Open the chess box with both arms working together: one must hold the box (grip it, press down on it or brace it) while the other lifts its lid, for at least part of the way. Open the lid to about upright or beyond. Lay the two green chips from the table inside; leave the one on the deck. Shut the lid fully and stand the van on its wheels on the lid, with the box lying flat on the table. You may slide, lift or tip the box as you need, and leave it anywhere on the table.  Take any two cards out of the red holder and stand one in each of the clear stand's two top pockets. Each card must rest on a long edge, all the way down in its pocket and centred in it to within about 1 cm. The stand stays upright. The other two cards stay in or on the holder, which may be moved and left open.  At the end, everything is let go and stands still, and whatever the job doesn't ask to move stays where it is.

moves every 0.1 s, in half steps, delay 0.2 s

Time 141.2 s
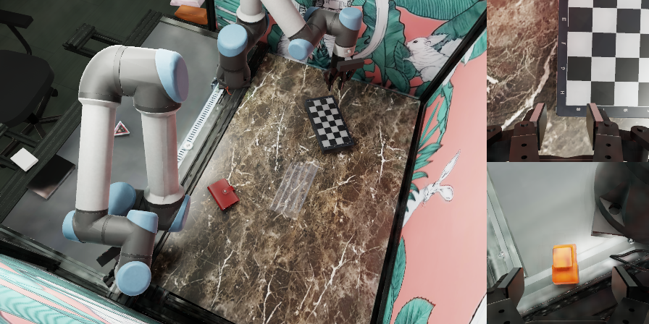C563 R408771294460587528571510569070 L592764465504598480403500477034

hold
hold
hold
R496510502502498501489
R493522502503496500489
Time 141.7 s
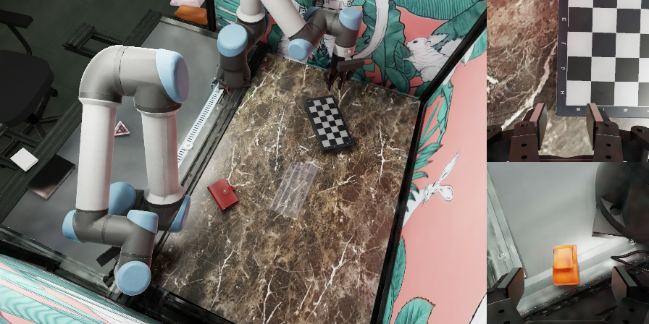C563 R408771294460587528571510569070 L592765465504598480403500477034

R489530504503496500480
R486536504503494500480
R485538505501494498485
R486538507500496500487
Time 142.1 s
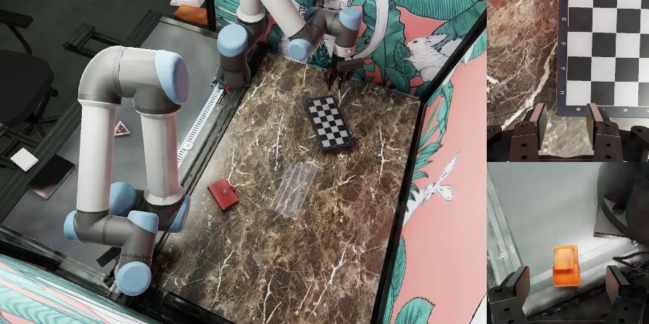C563 R408773294460587528570510570060 L592765465504598480403500477034

R486538507500496500494
R486536509
R486536509
R486534509
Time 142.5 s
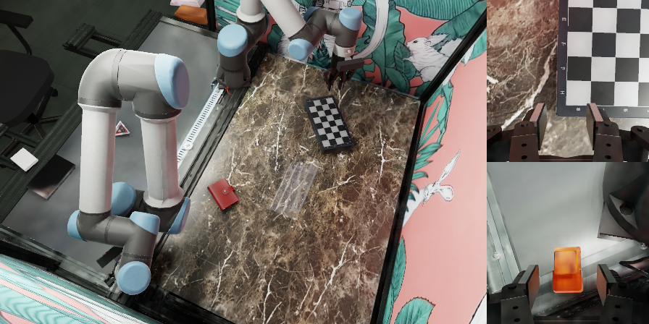C563 R406777295459587527569510572046 L592765465504598480403500477034

R491526508500500500463
R493518505500500500463
R497510503500500500463
R499504502
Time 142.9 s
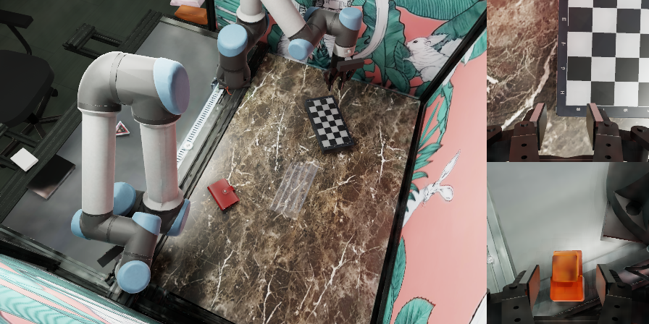C563 R404781296459587527569510572046 L592765465504598480403500477034

R499502502500500500475
R500500503501500498484
R500500503501500498485
R502500501501500498485
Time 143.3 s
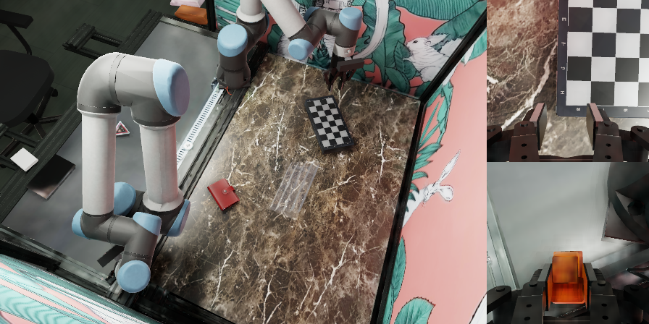C563 R404782296459587527569510572024 L592765465504598480403500477034

hold
hold
hold
hold
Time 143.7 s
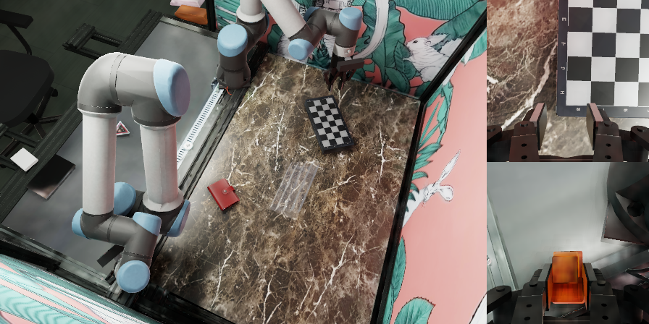C563 R404782296459587527569510572023 L592765465504598480403500477034

R504488498
R505476497
R508466494
R508458491
R509452489
R508458491
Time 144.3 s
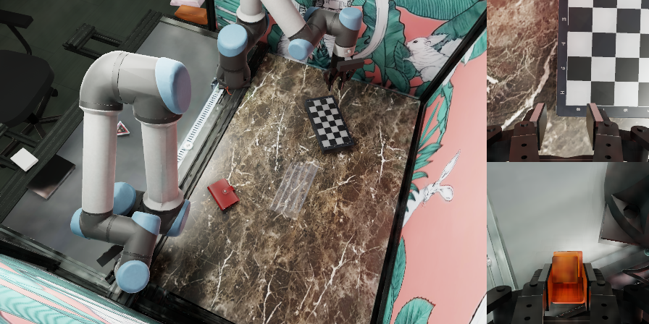C563 R404780296460587528569509572023 L592765465504598480403500477034

R511458488
R513458488
R515456486
R516454485
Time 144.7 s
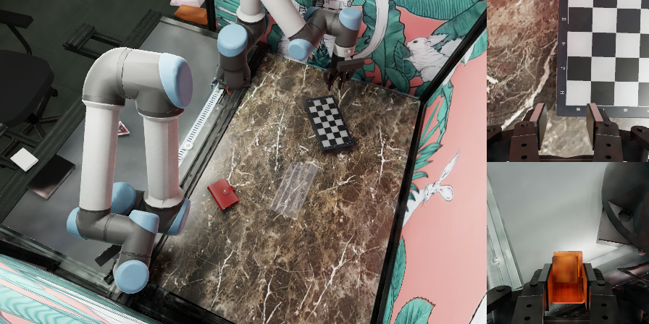C563 R405775296460587528569509572023 L592765465504598480403500477034

R516452485
R515458486
R512468489
R508478491
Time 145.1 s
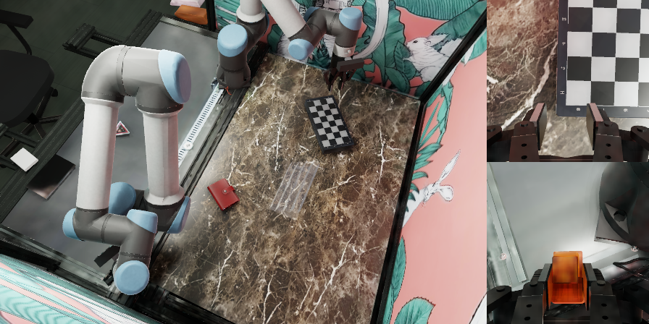C563 R407770295460587528569509572023 L592765465504598480403500477034

R505488494
R502492494
R501494496
R501496496
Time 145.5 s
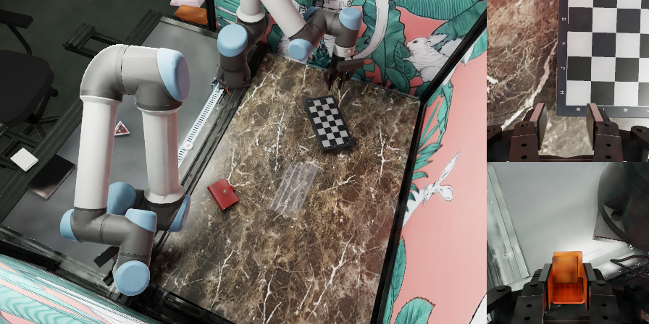C563 R408768294460587528569509572023 L592765465504598480403500477034

R501496496
R500498497
hold
hold
hold
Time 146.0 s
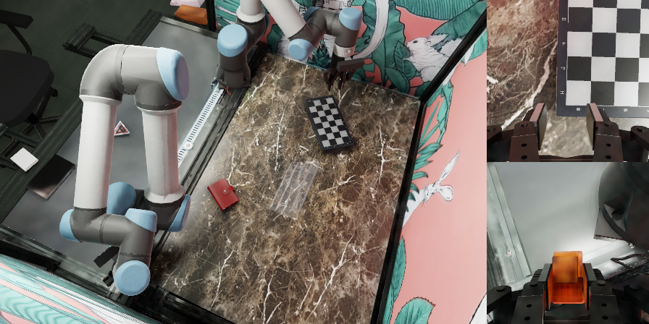C563 R408767293460587527569509572023 L592765465504598480403500477034

hold
R501500498500498500490
R509500492500490500490
R522498484500476497490
R537496473501460493490
R556494464501440490490
R575490457502422489490
R597488452502404486490
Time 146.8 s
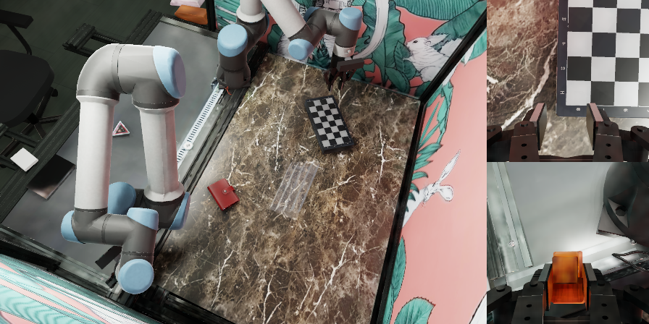C563 R410767292458588523562509578023 L592765465504598480403500477034

R622486452503390484490
R645482456505374483490
R669480468506362484490
R692476485505350486490
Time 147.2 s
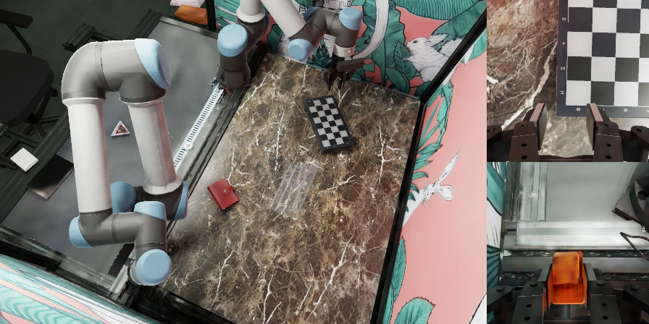C563 R421765286458590508530506595023 L592765465504598480403500477034

R712474507505342488490
R728470535505334488490
R738468565502328491490
R742464597501324493490
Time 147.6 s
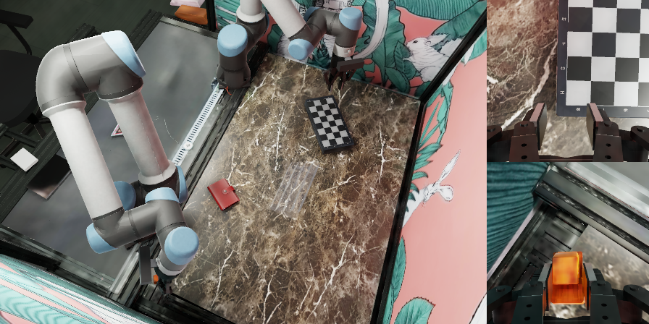C563 R443763283466593486471504596023 L592765465504598480403500477034

R684472587500364494490
R680470613498362496490
R675468640495360496490
R677464674494350498490
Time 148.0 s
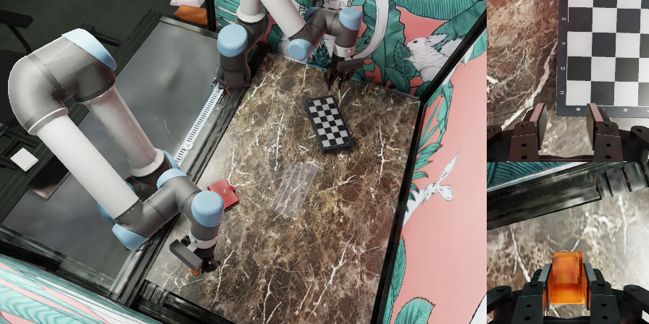C563 R470759291485594469417505555023 L592765465504598480403500477034

R639472648494380498490
R630470670493376496490
R619468689490376496490
R610466714488368495490
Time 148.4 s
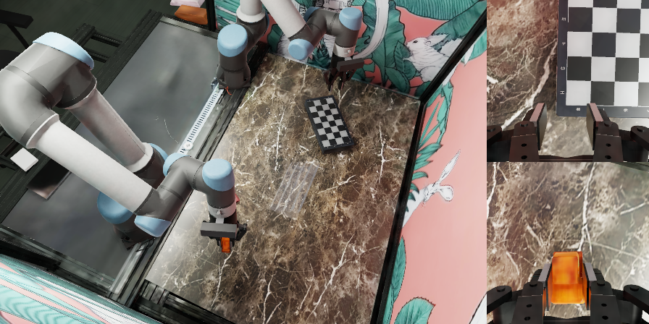C563 R490755308506593464400507502023 L592765465504598480403500477034

R599464733487364494490
R578464739485368492490
R558466731485378492490
R538468711485392492490
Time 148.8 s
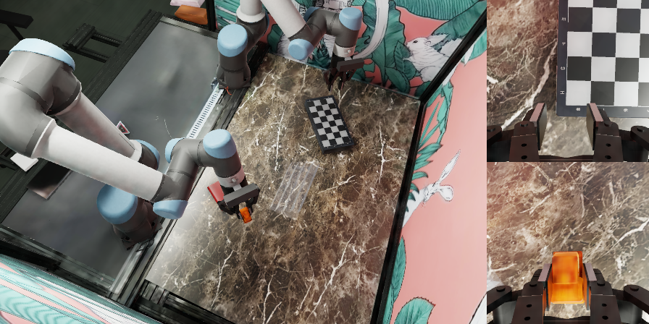C563 R504751332526591469413508451023 L592765465504598480403500477034

R522474684488408492490
R511478651490428494490
R504486610493448496490
R502492571496468499490
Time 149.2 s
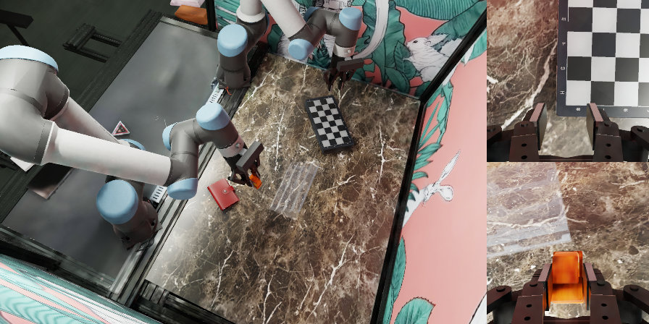C563 R509747357542589479445506417023 L592765465504598480403500477034

R500496540498482499490
R500498521500490500490
R499500510
R500502506
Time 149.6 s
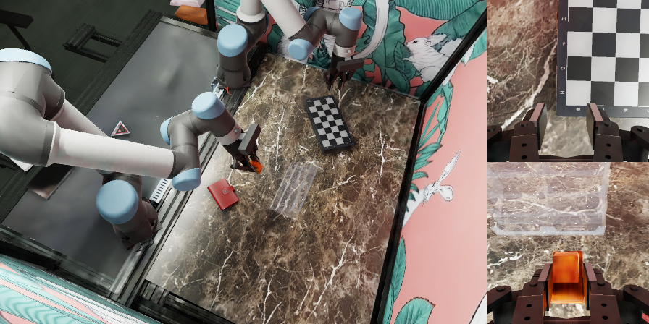C563 R510745368546588485460505408023 L592765465504598480403500477034

hold
hold
hold
hold
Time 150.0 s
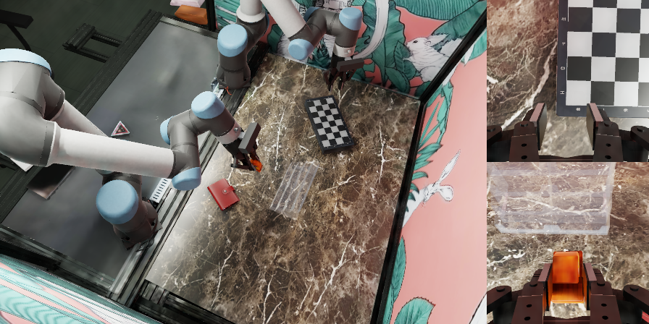C563 R510745369546588486462505408023 L592765465504598480403500477034

hold
R509498502
R530492511
R565482525
R609476542
R652474564
R691480585
R720494607
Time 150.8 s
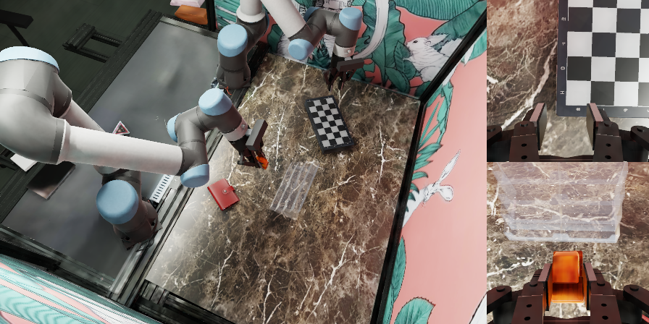C563 R517744371546588486462505408023 L592765465504598480403500477034

R739512627
R688518604
R692536615
R690556626
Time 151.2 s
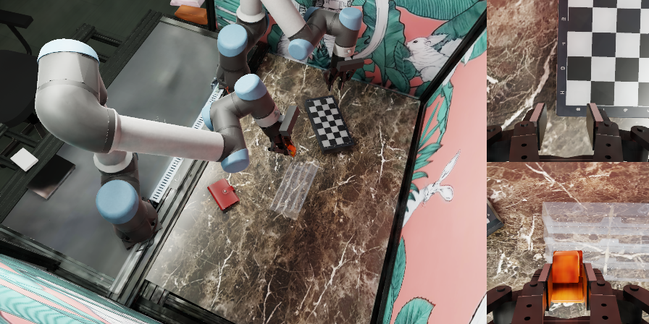C563 R542742383546588486462505408023 L592765465504598480403500477034

R696578640
R653568613
R647580618
R631588615
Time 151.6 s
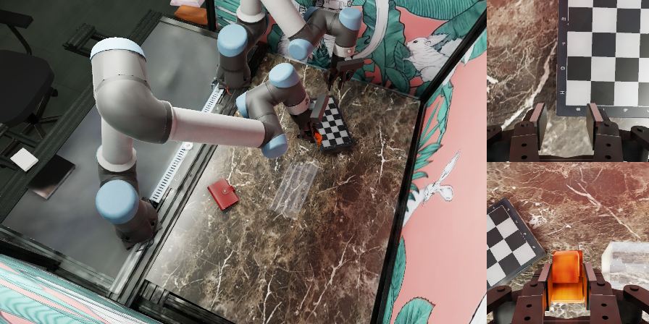C563 R565747398546588486462505408023 L592765465504598480403500477034

R621594614
R603590604
R576574580
R549552553
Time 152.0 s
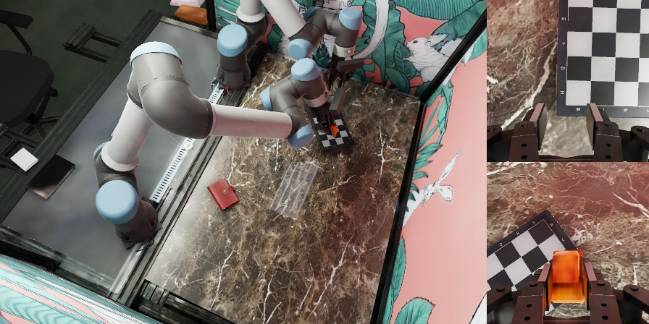C563 R581757412546588486462505408023 L592765465504598480403500477034

R527532529
R514518515
R506510505
R503506503
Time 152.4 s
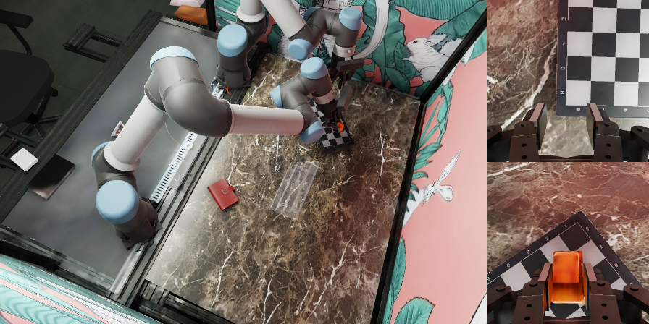C563 R589764420546588486462505408023 L592765465504598480403500477034

hold
hold
hold
hold
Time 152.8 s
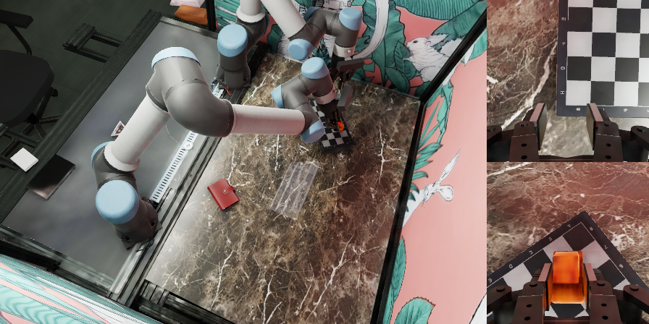C563 R589765420546588486462505408023 L592765465504598480403500477034

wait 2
R498510499
R498522499
R498534499
R498542499
R498538499
R498532499
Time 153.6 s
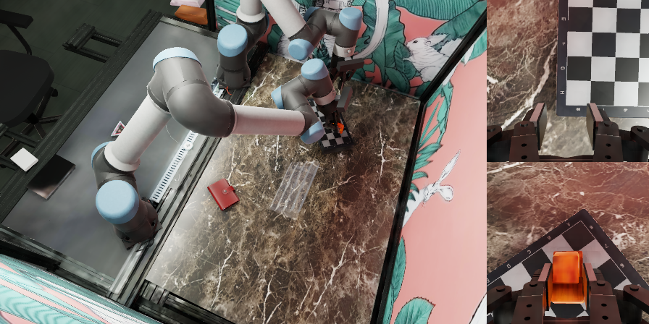C563 R589767420546588486462505408023 L592765465504598480403500477034

R498526499
R498522499
R498518499500500500526
R498512499500500500526
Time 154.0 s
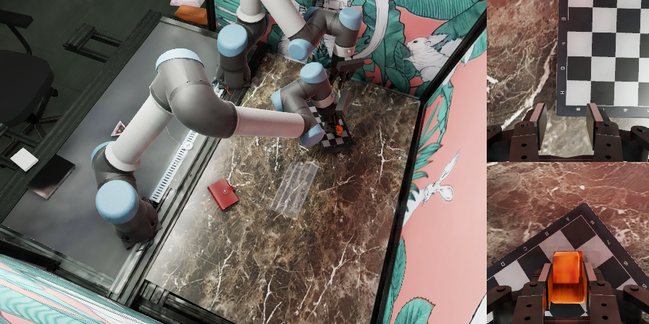C563 R589771420546588486462505408023 L592765465504598480403500477034

R498508499500500500526
R498506499500500500526
R498504499500500500519
R498504499500500500505
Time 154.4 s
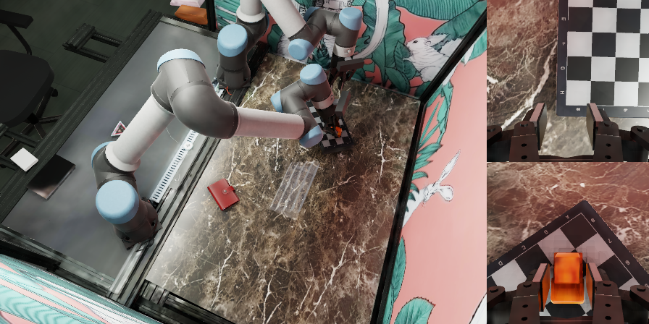C563 R589772420546588486462505408037 L592765465504598480403500477034

R498504499
hold
hold
hold
